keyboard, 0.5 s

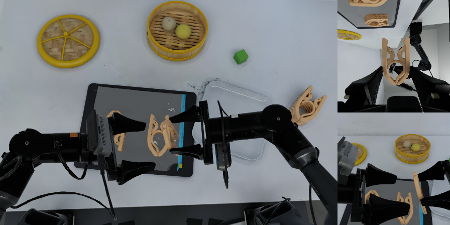R 48 645 183, -96 28 -5, 2 -9 -100, 68. L -21 604 149, 96 27 11, -21 38 90, 99. Camera 901, 5 94 35, 100 -5 0

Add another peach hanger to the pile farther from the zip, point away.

R> a8 r52 s25 k6 e1 j10 x10 L> d4 r20 s20 i6 e4 l7
